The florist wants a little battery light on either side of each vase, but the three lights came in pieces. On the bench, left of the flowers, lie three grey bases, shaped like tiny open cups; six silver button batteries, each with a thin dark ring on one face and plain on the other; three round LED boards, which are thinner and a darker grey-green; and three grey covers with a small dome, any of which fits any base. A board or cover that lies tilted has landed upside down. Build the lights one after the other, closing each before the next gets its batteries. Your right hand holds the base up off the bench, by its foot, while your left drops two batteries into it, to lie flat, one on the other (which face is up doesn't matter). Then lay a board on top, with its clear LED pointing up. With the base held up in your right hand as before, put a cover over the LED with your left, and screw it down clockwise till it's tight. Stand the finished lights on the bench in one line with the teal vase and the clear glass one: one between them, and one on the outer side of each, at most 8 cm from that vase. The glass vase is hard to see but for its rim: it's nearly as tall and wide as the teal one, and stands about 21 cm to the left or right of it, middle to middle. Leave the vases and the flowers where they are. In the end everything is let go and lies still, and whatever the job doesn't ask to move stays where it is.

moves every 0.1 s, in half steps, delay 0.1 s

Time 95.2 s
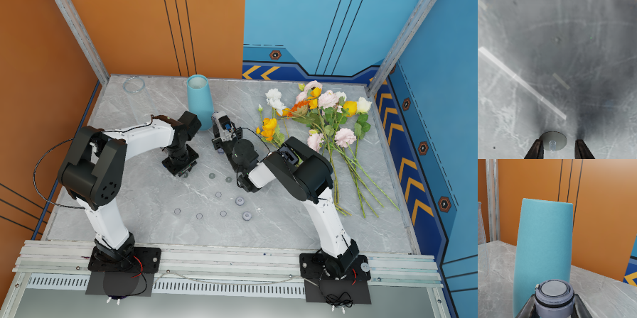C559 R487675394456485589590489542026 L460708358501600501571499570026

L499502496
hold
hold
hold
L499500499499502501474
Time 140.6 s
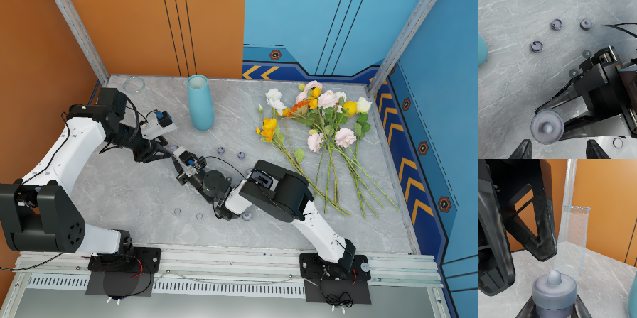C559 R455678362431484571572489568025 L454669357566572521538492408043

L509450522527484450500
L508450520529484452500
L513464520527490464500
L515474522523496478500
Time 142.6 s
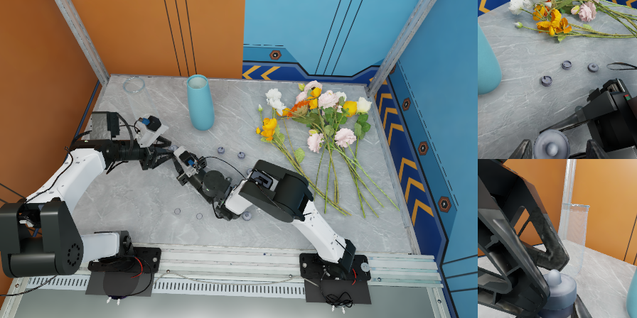C559 R455678362431484571573489568025 L457671360580548536546492411043

L501494504
L500494503
L499496501
hold
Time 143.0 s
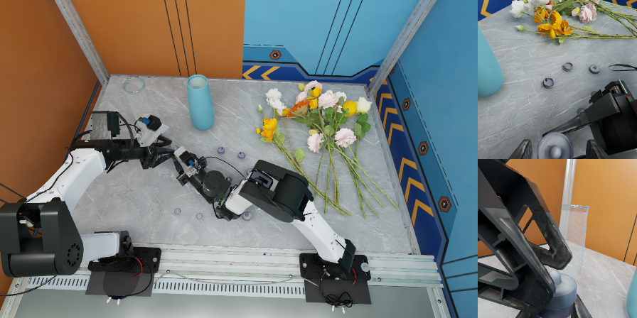C559 R455678362431484571573489568025 L457671360580548537545493411043

hold
L501502501
L503508506
L504512507
L503514506
L503516503
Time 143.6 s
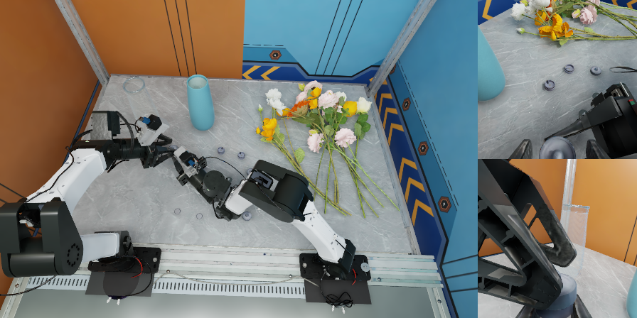C559 R455678362431484571573489568025 L457671361580547538545494411043

L500514503
L500514500
L499514501
L499514501
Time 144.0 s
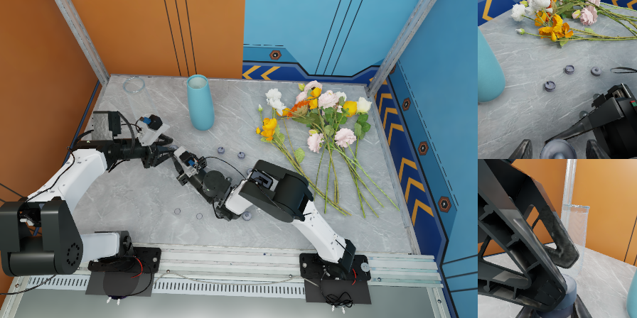C559 R455678362431484571573489568025 L458671362580546538545495411043

L500512500
L500508500
hold
hold
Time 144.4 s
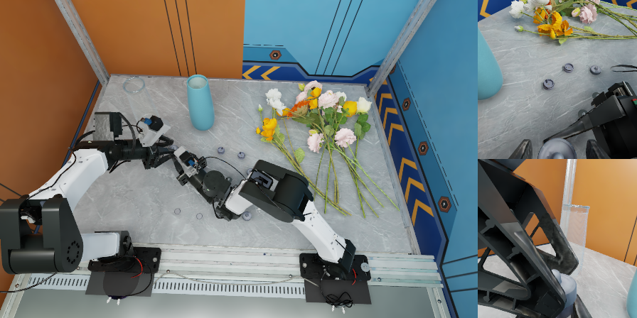C559 R455678362431484571573489568025 L458672361580547537545493411043

hold
L499500501501500501472
L499500501500500500472
L499500501500500500485
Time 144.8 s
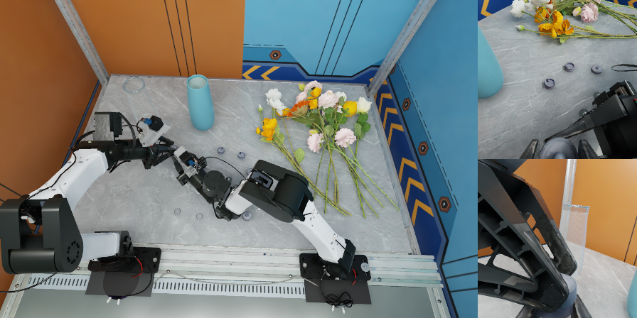C559 R455679362431484571573489568025 L458673362580547537546493411029

L500500500500500500487
L499500499500500500487
L500500500500500500487
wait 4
R500500500500500500535
R499500501500500500535
R499500501500500500529
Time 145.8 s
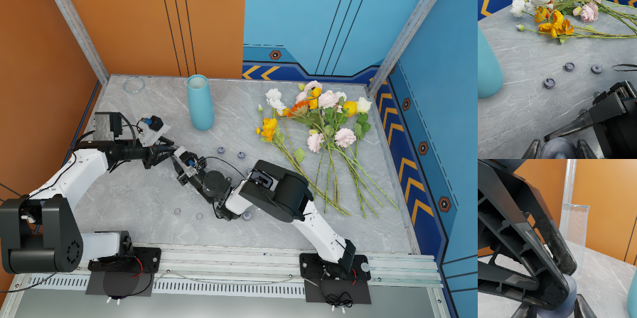C559 R455679362431484571573489568058 L458673362580547537546493411029

hold
hold
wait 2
L499476499
L499452499
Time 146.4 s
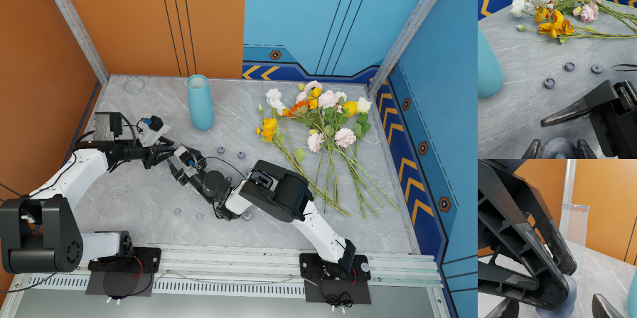C559 R455679362431484571573489568059 L458673361580548537546493411029

R522502482493498495500 L495460513500488503490
R544506462486494491500 L490474528503474503490
R551506455485494490500 L490492528503470503490
R557492455479492492500 L486506535503464503490
